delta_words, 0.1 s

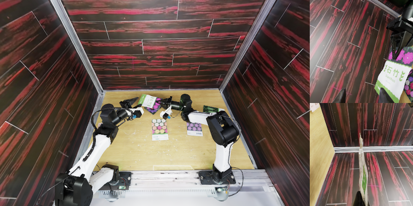R 10 665 540, -96 0 27, 0 -100 1, 2. L -104 561 458, 69 2 72, 31 89 -33, 45. Camera 892, -1 78 63, 100 2 0

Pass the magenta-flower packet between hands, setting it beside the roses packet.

R left 2 down 2 near 5 tipnear 1 ccw 1 tipright 1 close 2 L right 1 up 4 near 2 tipaway 1 cw 1 open 1
